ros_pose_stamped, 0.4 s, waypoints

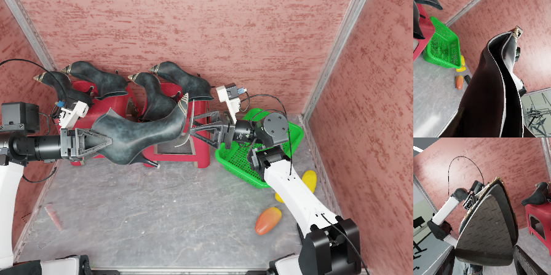R 278 -44 445, 0 99 16, 90 7 -42, 65. L 236 166 425, 25 -95 -18, -44 -27 86, 46. Camera -121 -69 891, 63 -1 -78, 0 -100 1
right_pose: {position: {x: 0.2784, y: -0.0443, z: 0.4453}, orientation: {x: -0.548, y: -0.347, z: -0.406, w: 0.644}}
right_gripper: {position: 0.0649}
left_pose: {position: {x: 0.2361, y: 0.1665, z: 0.4255}, orientation: {x: 0.761, y: -0.101, z: 0.240, w: 0.594}}
left_gripper: {position: 0.0462}

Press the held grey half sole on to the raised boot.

right_pose: {position: {x: 0.2852, y: -0.0414, z: 0.4443}, orientation: {x: -0.552, y: -0.338, z: -0.409, w: 0.643}}
right_gripper: {position: 0.0603}
left_pose: {position: {x: 0.2369, y: 0.1674, z: 0.4236}, orientation: {x: 0.763, y: -0.099, z: 0.239, w: 0.592}}
left_gripper: {position: 0.0013}
